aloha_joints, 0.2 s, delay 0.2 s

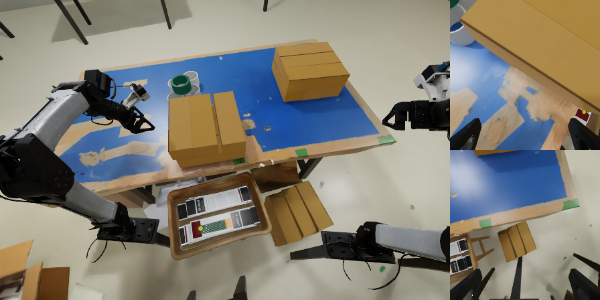R joints -12 76 98 -83 -5 -11, 279 -441 312, 49 -1 -87, 0 -100 1, 94. L joints 8 93 81 -61 29 45, 362 367 186, 34 -44 -83, -69 -72 10, 94. Camera -82 1 720, 52 8 -85, 7 -100 -5
[0.143, 1.616, 1.420, -1.056, 0.514, 0.792, 0.99, -0.206, 1.335, 1.715, -1.444, -0.090, -0.189, 1.00]

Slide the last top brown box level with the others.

[0.154, 1.789, 1.467, -1.061, 0.665, 1.243, 1.00, -0.206, 1.335, 1.715, -1.444, -0.090, -0.189, 1.00]
